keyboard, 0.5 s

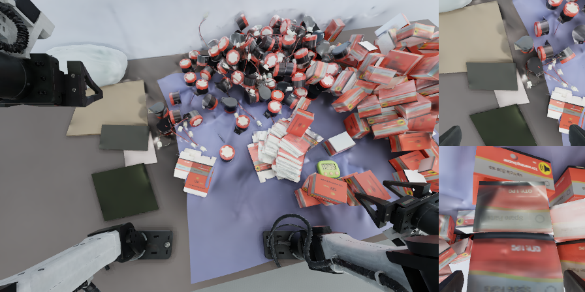R 397 435 72, -25 71 66, -94 -1 -34, 88. L -277 244 220, 0 87 50, 100 0 0, 94. Camera 561, 0 91 41, 100 0 0

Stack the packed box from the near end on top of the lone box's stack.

R> d4 r6 s4
